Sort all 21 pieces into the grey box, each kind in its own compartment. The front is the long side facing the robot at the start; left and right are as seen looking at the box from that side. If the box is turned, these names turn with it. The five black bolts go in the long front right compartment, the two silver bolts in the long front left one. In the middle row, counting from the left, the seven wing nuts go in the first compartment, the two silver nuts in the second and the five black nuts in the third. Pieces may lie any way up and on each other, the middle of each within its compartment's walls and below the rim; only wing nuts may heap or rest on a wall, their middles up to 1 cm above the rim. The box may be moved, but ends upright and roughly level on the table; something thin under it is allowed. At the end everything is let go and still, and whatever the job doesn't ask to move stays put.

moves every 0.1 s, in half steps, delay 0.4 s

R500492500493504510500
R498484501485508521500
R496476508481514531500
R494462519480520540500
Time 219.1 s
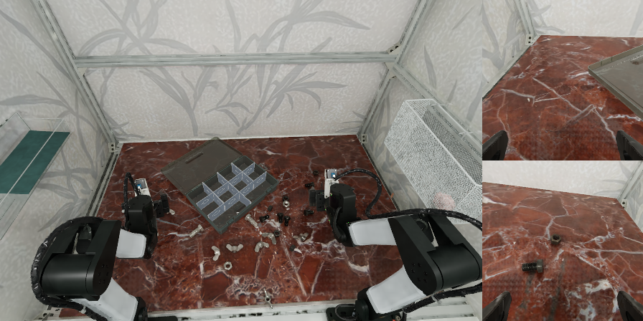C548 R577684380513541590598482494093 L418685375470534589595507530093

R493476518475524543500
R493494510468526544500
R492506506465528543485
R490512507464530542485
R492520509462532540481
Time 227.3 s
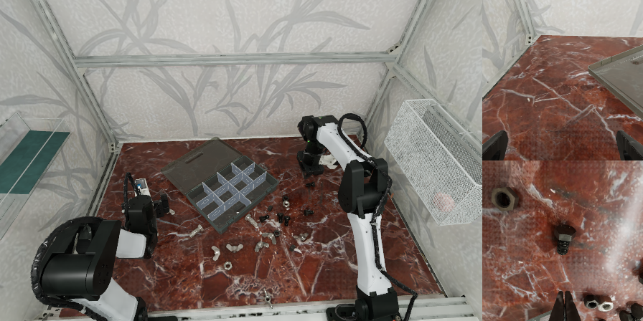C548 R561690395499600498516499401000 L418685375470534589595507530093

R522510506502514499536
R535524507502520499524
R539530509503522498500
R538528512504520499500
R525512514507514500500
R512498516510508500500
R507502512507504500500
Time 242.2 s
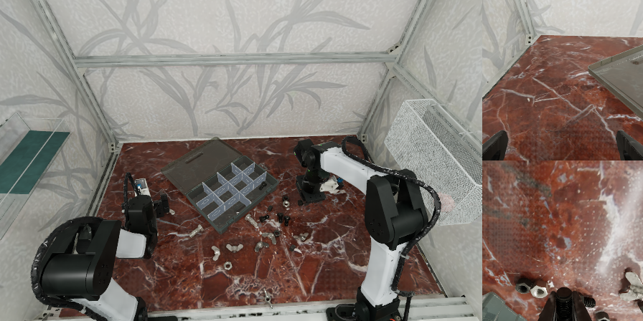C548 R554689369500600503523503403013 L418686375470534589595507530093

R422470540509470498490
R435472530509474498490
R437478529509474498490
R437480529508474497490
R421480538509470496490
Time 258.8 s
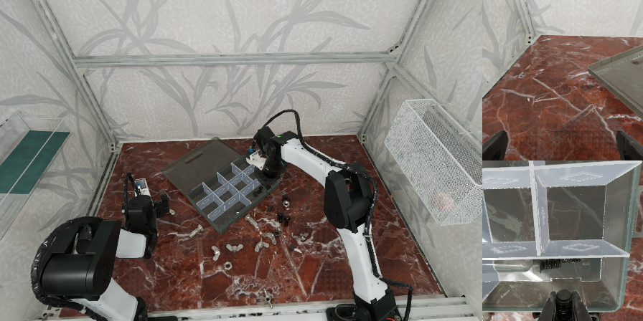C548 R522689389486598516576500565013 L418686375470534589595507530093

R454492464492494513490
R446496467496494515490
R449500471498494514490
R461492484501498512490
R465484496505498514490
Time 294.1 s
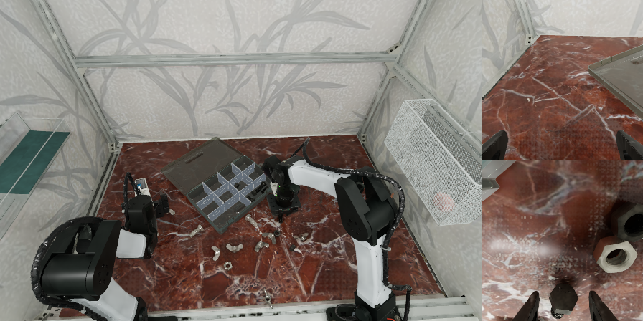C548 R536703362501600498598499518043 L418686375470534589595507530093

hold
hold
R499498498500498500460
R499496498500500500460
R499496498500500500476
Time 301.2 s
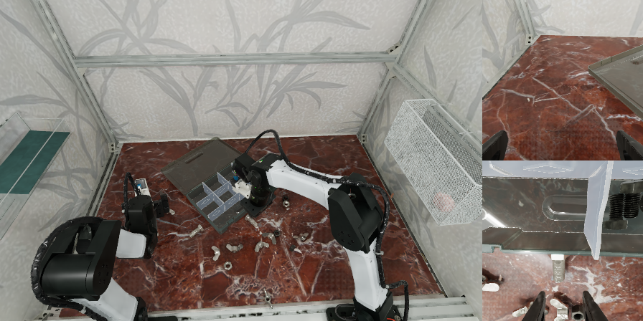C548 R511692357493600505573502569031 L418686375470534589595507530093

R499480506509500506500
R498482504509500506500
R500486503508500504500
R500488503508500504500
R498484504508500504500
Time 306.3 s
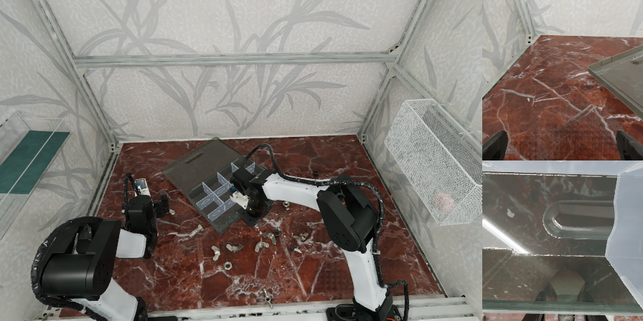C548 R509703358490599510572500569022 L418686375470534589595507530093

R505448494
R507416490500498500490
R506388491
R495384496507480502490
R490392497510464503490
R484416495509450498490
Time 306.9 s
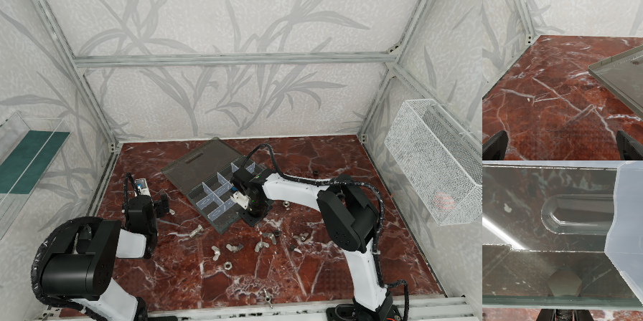C548 R510702357492599508572500569015 L418686375470534589595507530093

R483434490508444497490
R472442489508440497490
R465450489506438495490
R460460490505436494490
R458474491506436491490
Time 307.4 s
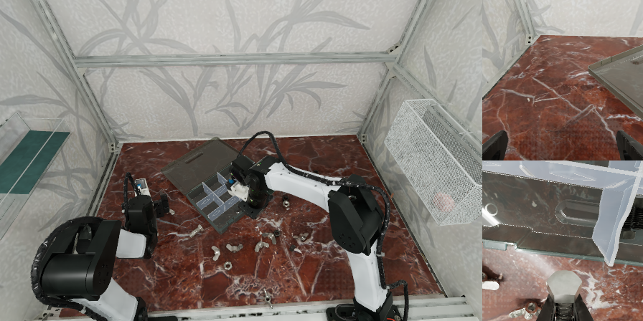C548 R509690358492599509562498578015 L418686375470534589595507530093

R462484488505438489490
R462486488505438489490
R460482490504438492490
R458482491505436494490
R460484490504436492490
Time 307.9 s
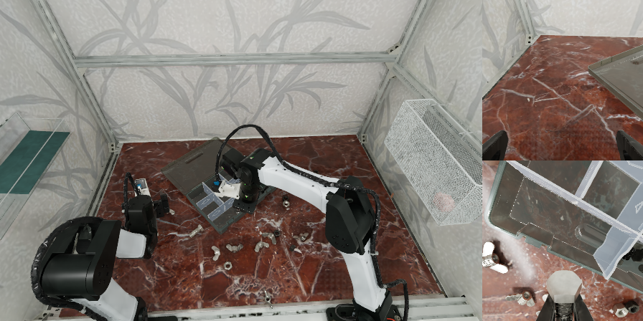C548 R502683358490599510531494595015 L418686375470534589595507530093

R459488488506436491490
R460494490506436491490
R463496487506438491490
R465500489503438490490
R466502490504438492490
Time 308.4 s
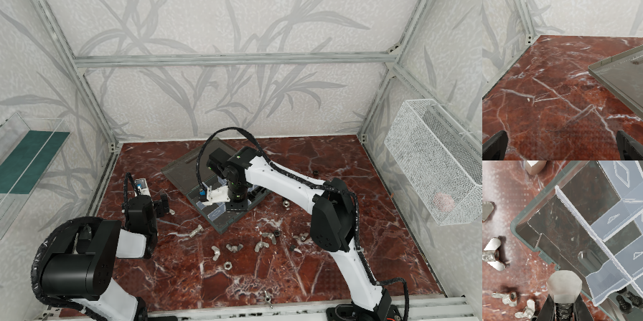C548 R494682358491599509495490599015 L418686375470534589595507530093

R470508490504436492490
R478512487505436489490
R483526487504446492490
R487538492502456493490
R492530493502470496490
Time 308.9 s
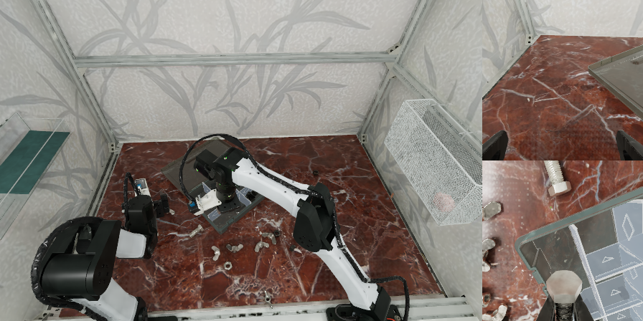C548 R485684358491599509460488591015 L418686375470534589595507530093

R492532496503480498490
R490534497503488500490
R492534496503492500490
R489524498503494500490
R487516499504496502490
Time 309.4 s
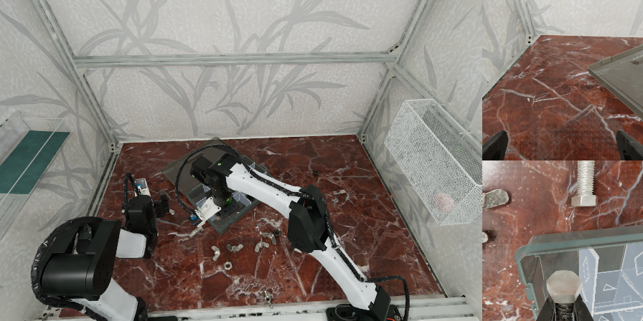C548 R483690358493599508438489577015 L418686375470534589595507530093

R489512498
R492518496
R495520494
R495518494
R497518492
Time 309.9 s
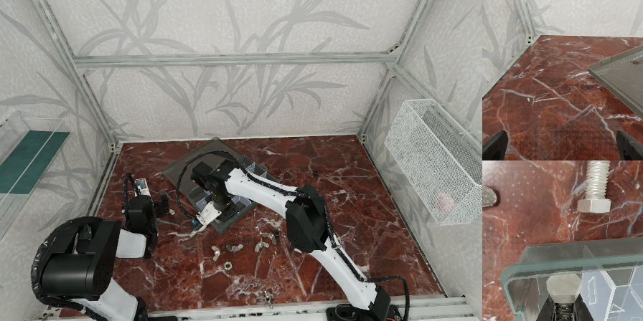C548 R483696358492599508435489576015 L418686375470534589595507530093

R497514492
R497506492
R497504492
R498504491
R498504491
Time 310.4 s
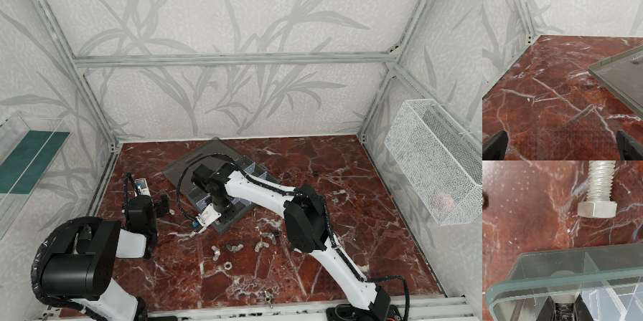C548 R482699358492599509436488576015 L418686375470534589595507530093

R498504491
R498502491
R500502493
R502502496
R504502499
R504502499
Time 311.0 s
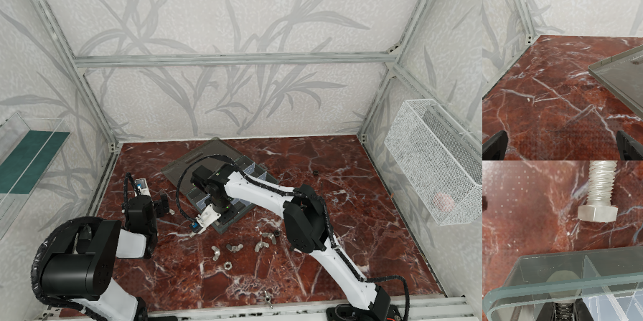C548 R482699358492599509435488575015 L418686375470534589595507530093

hold
hold
hold
hold
R501498502498500501514
R501498502498500501508
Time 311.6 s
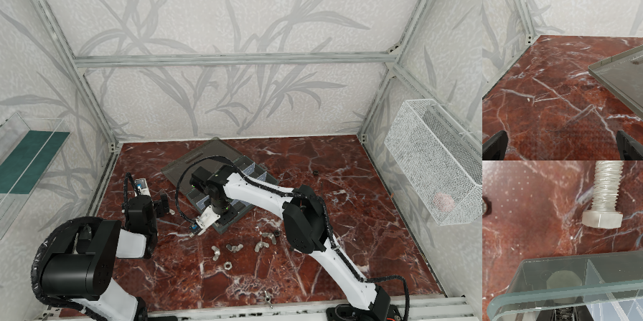C548 R482700357492599509434488574015 L418686375470534589595507530093

R501496502498500501506
R500496500
R500472497
R502450496
R502418496
R500392497
R518404494500506503500
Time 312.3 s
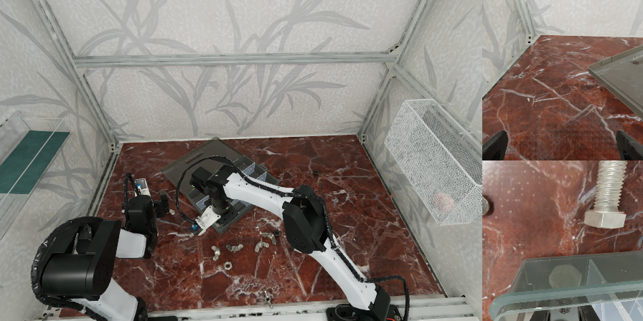C548 R482700357493599508434489574022 L418686375470534589595507530093

R539430486494512499500
R571464475491518494504
R587464476492522499500
R581452485496524505500
R568448497504524512508
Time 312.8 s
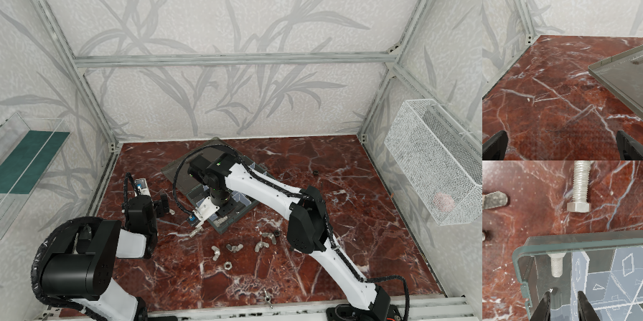C548 R482688357492599509434487574022 L418686375470534589595507530093

R562460497505524514508
R569476489503524510505
R550478493504520512500
R549480499504520512500
R550484498505520514500
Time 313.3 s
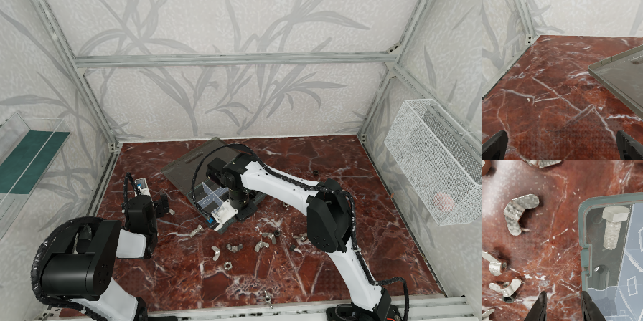C548 R500687352501600502442499581031 L418686375470534589595507530093

R564490493503522510500
R551486495503518510500
R540486500505516511500
R532490499505516511500
R532494496504516509500
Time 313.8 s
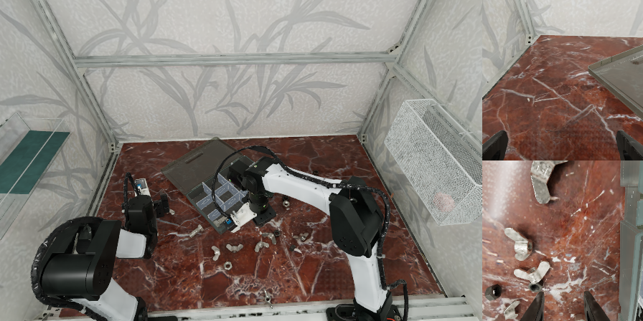C548 R515689349503600500452502587033 L418686375470534589595507530093

R529492499503516508500
R520490503504514509500
R511492505504512509500
R504494502504510509500
R500496503504508509500
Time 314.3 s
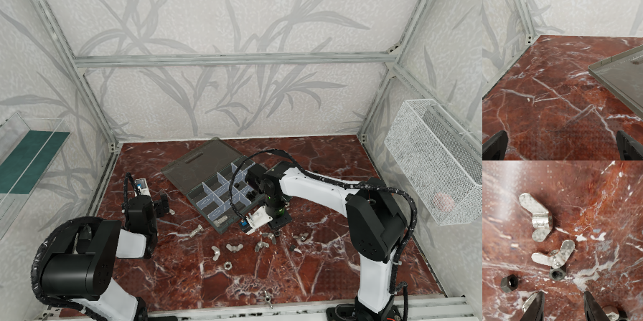C548 R526692346504600498459503591033 L418686375470534589595507530093

R500496503504508509500
R500496503504510509500
R501496504503510508500
R496490505504508509500
R494486505504506509500
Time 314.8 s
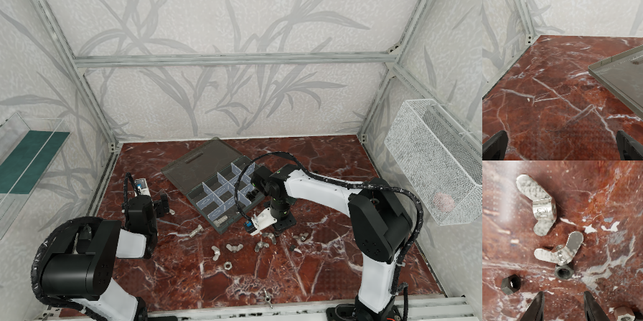C548 R530694346504600497463504593033 L418686375470534589595507530093

R494484505503506508500
R495482504503506508500
R495482504503506508500
R495484504505504506500
R494486502504502505500
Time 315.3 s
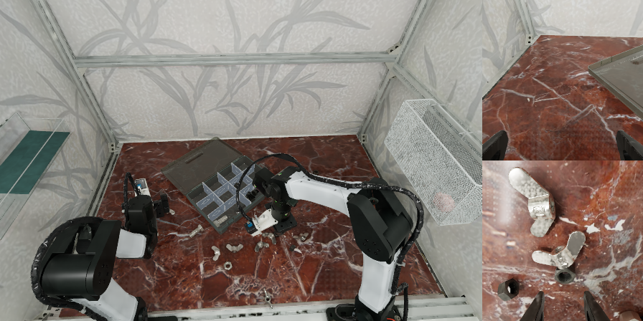C548 R531696346503600498465504594033 L418686375470534589595507530093

R497494500
hold
hold
hold
R498512494500496500500
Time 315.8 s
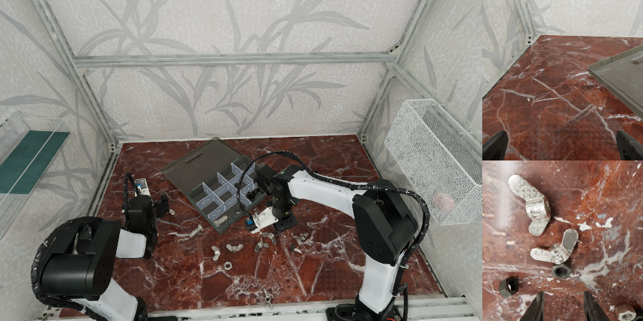C548 R530694347500600499467501594033 L418686375470534589595507530093

R497520490500492500500
R498528491500494500500
R495528496
R491526502
R490520503
R491520502
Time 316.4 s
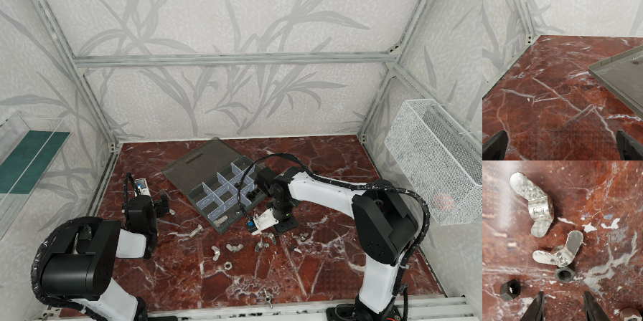C548 R531696346501600498467502595033 L418686375470534589595507530093

R493524500
R496528498499494498500
R495532496498494497500
R496532495498494497500
R498528497498494497500
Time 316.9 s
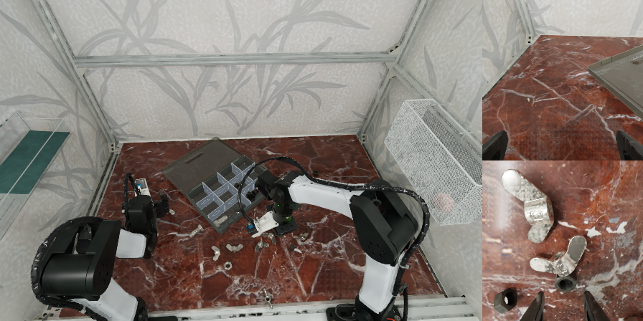C548 R530699346499600500467500594033 L418686375470534589595507530093

R499524496495496496500
R498520497495496496500
R498520497495496496500
R498518497496496495500
R499516498498496497500
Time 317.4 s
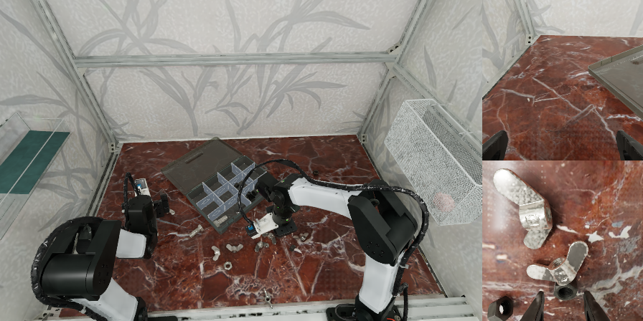C548 R530701346499600501467499594033 L418686375470534589595507530093

R497514500
R497506500
R497502500
hold
hold
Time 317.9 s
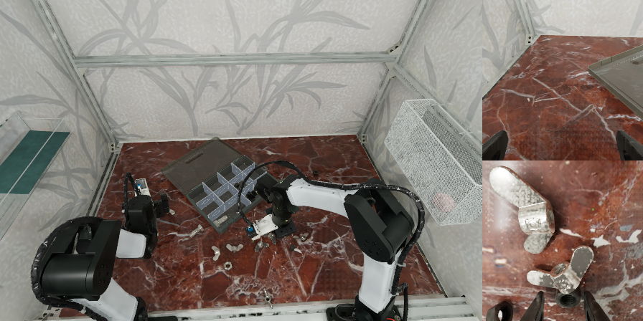C548 R530703345500600499467501594033 L418686375470534589595507530093

hold
hold
R501500502499500498466
R501498502499500498466
R501496502500500500479
R500496503500500500479
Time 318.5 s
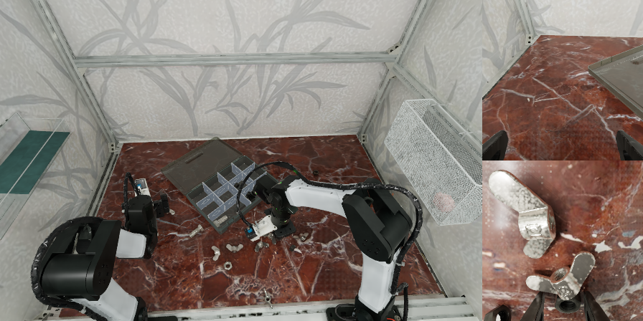C548 R530703345500600499465501594033 L418686375470534589595507530093

R501470504500500500479
R501446504
R499422506503506500490
R499408506504510502490
R495412516508526507490
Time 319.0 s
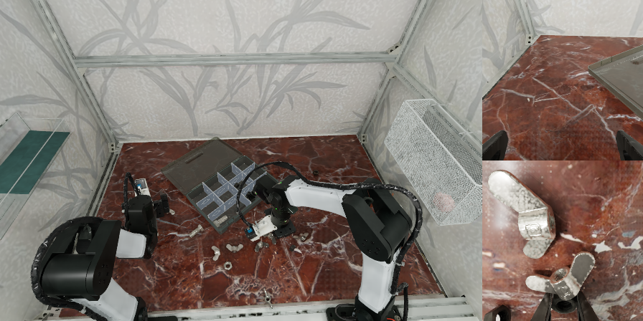C548 R530703345500600499465501594021 L418686375470534589595507530093

R487416529510540510490
R477430547511552512490
R470438557511558515490
R465452568509562516490
R464468573506564515490
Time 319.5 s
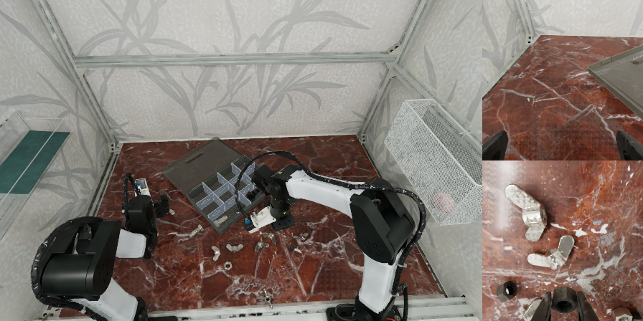C548 R528693348499600500469499595021 L418686375470534589595507530093

R461476576505564516490
R457476576503562518490
R471478556503548515490
R470478557503548518490
R468480561503550518490
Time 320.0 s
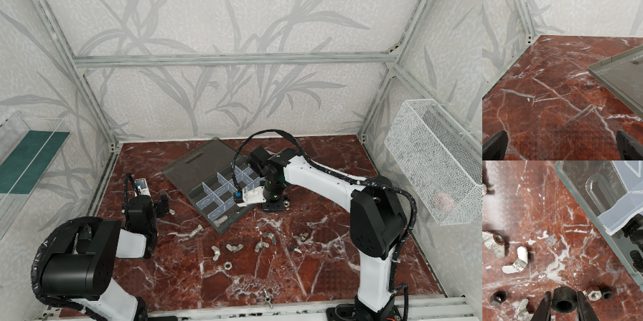C548 R520683360492599509500491600021 L418686375470534589595507530093

R469480555503540518490
R466482562504544519490
R466484565501548522490
R455484580505556526490
R452488583504558529490
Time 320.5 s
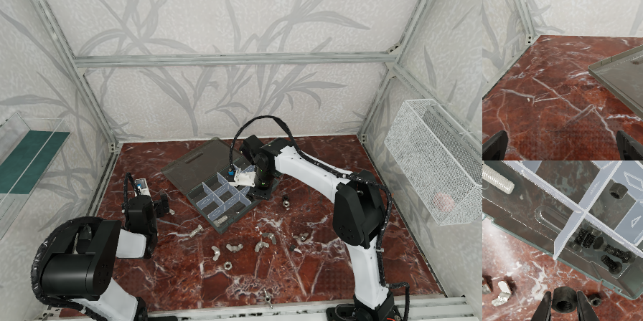C548 R513681371488598515527489596021 L418686375470534589595507530093

R457498574501560529490
R458502571501560532490
R465520558501550529490
R471530549503540525490
R478522538505528521490
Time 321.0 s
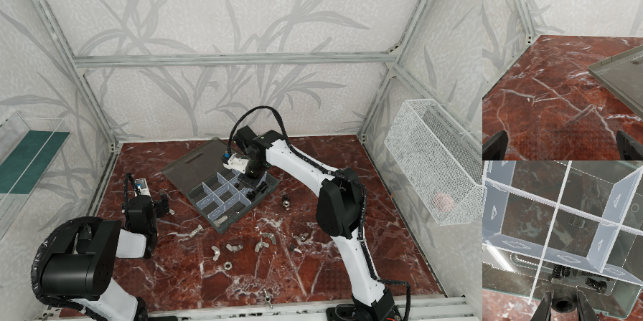C548 R505682384483596520553492584021 L418686375470534589595507530093

R480526534506518515490
R482528530507512512490
R484530529505508511490
R486528525504508509490
R486520525504506509490
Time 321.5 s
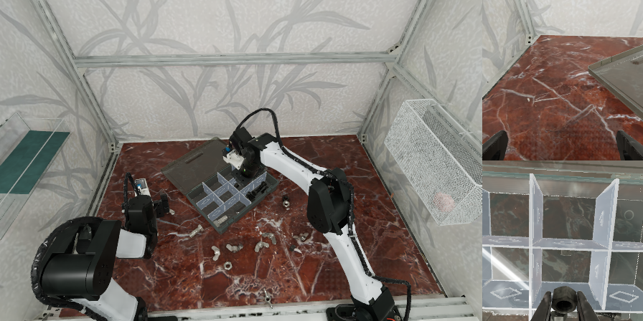C548 R501688390479595524571498570021 L418686375470534589595507530093

R488514524504506509490
R489512523504506509490
R488510521506506508490
R489512523506506508490
R491510519506506508490
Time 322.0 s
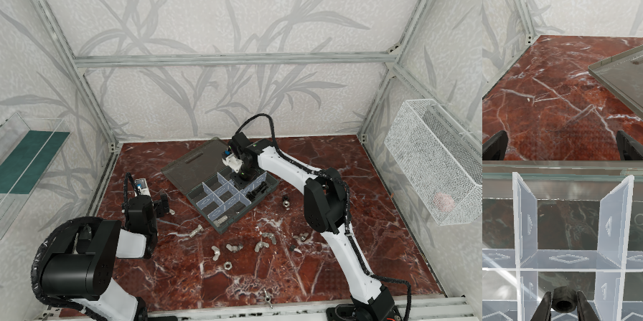C548 R500694392478595524573499569021 L418686375470534589595507530093

R493508518503506508490
R495502516503504508490
R495498516505504506490
R495496516505504506490
R495496516505504506490
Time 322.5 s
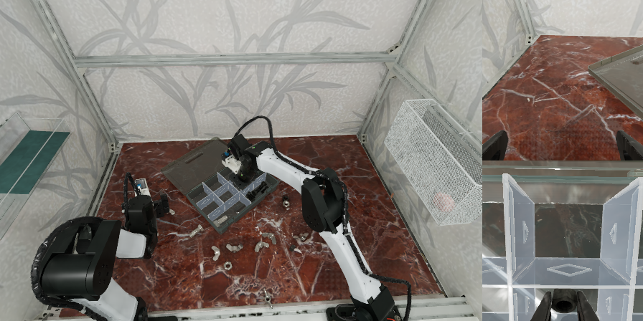C548 R499697393478594525573499568021 L418686375470534589595507530093

R496496515503504508490
R497498510502504506490
R499500506
hold
hold
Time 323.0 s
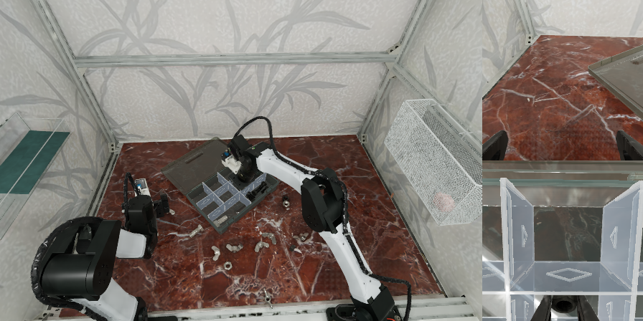C548 R498697394477594526573499568021 L418686375470534589595507530093

hold
hold
hold
hold
hold
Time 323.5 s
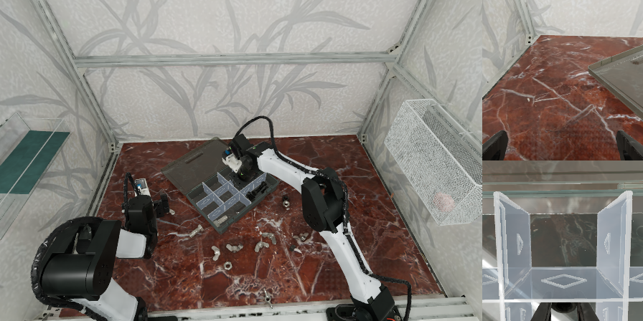C548 R498697395475593527575500566021 L418686375470534589595507530093

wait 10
R502498499499500498514
R502496499499500498508
R503496498499500498506
R500492503
R501468502
R504444499
R512408489
R519372481
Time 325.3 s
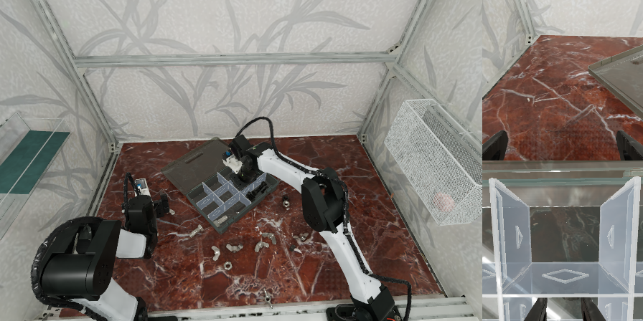C548 R499698394476594525575501567028 L418686375470534589595507530093

R525362479501508502500
R527366485501516504500
R547398483494528505500
R571432475486538501500
R561454482488532501500
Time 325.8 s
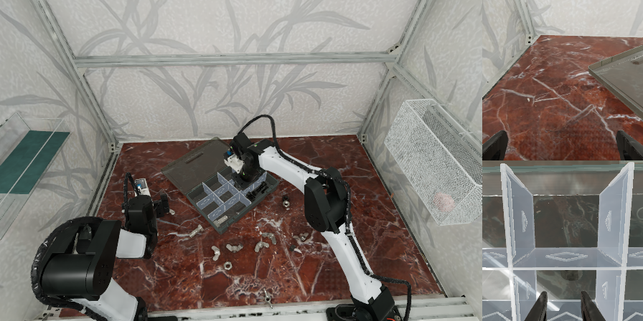C548 R501693391478595522575501566028 L418686375470534589595507530093

R566468479487534499505
R567476476487536499505
R561478478490532500500
R562478479493534500505
R567478483493538500505
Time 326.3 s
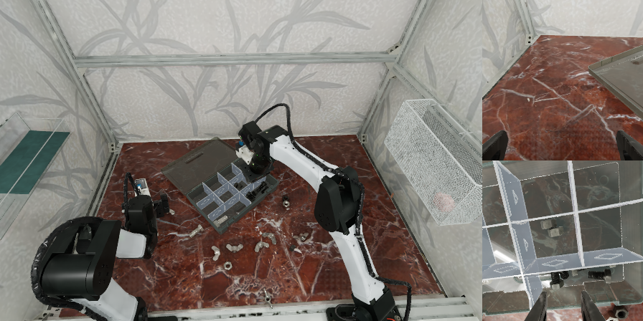C548 R511682387483597518584505553029 L418686375470534589595507530093

R561480485494534499500
R563486488496536498500
R565494484495538496500
R558494485495534496500
R550496493498534497500
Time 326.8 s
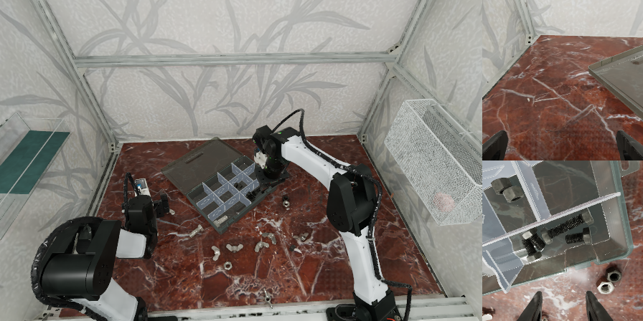C548 R525685380491599508594506534037 L418686375470534589595507530093

R540498500499530496500
R536500498501528494500
R530498503504524495500
R520498507505520496500
R512494513509514498500
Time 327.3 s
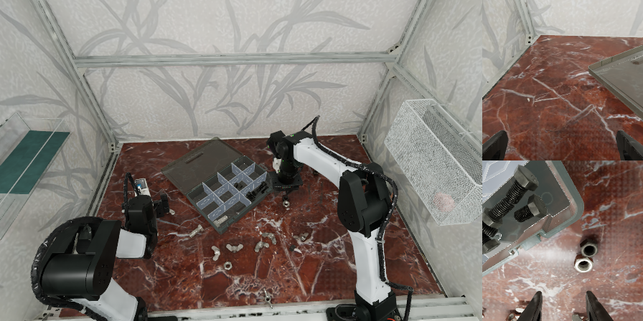C548 R537689375496600499599504513037 L418686375470534589595507530093

R505494516510510500500
R503496515509508498500
R505494516509508498500
R505498516509508498500
R503500515506506498500
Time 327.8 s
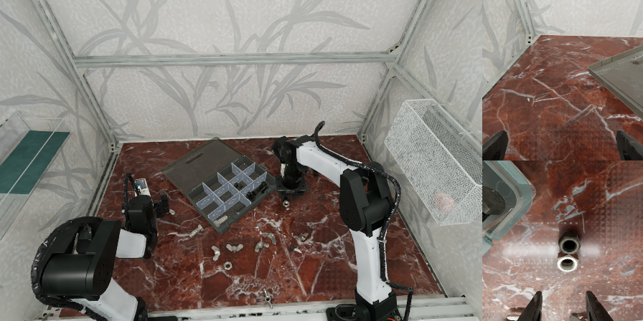C548 R541693373499600495600501501037 L418686375470534589595507530093

R503496515506506498500
R502492516507504500500
R503492515507502500500
R503492515506502498500
R505492514
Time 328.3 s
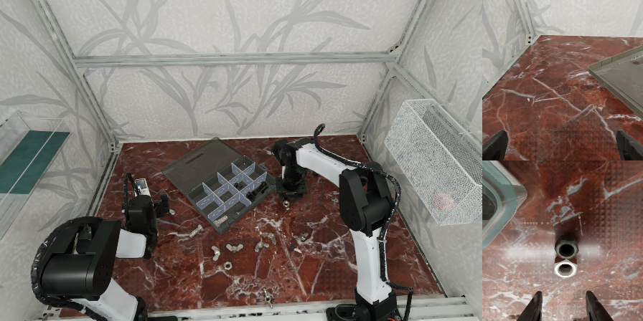C548 R542695373500600496600500497037 L418686375470534589595507530093

R502490513
R501490512
R498490511
R497492510
R498494507
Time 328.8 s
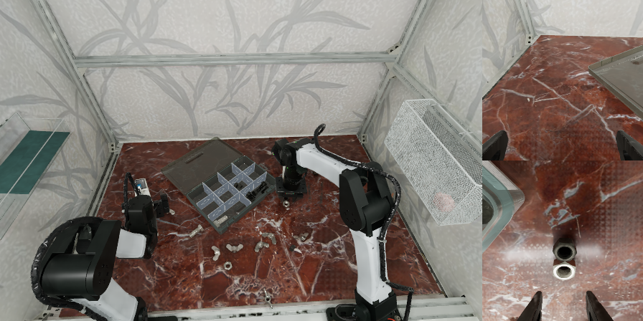C548 R542695373501600497600499496037 L418686375470534589595507530093

hold
hold
hold
R499514498498502501500
R499526498498506501500
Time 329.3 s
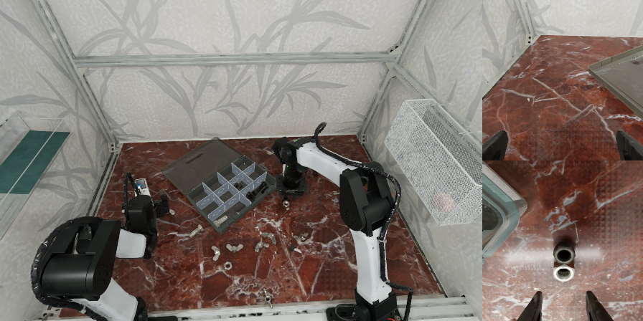C548 R542694375501600499600499496037 L418686375470534589595507530093

R500534500498506501500
R499536496
R501540492
R502542489
R502546489494502499500
R502548486493500498500
R502550486493500498500
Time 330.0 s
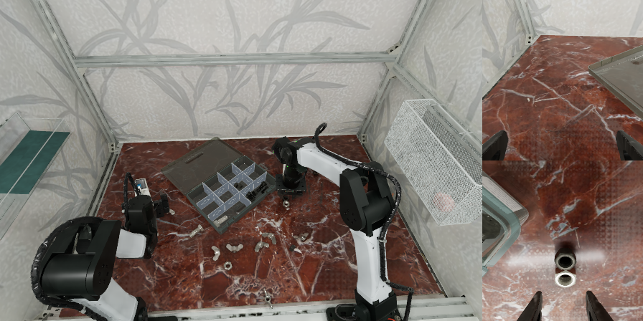C548 R542695376500600501600500493037 L418686375470534589595507530093

R502548489493500498500
R502544489493500498500
R501538487493500498500
R502532486492500499500
R504530485492500499500
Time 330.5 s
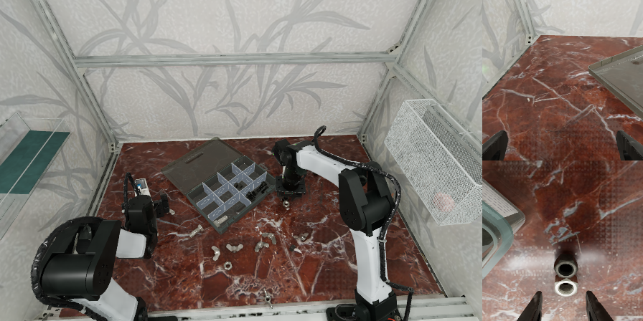C548 R542698376499600502600501493037 L418686375470534589595507530093

R503530483492500499500
R503530483492500499500
R504528485492500499500
R500518490
R498506497
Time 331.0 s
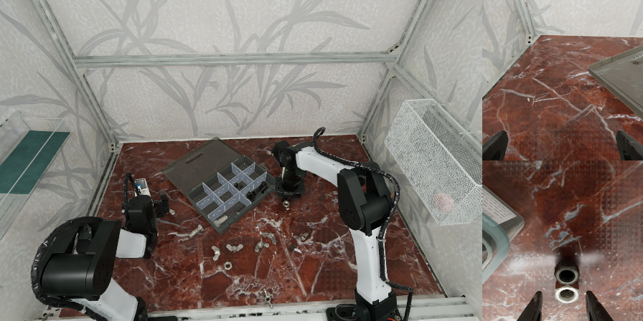C548 R542699377499600502600501492037 L418686375470534589595507530093

hold
hold
hold
hold
R500496500502498499462
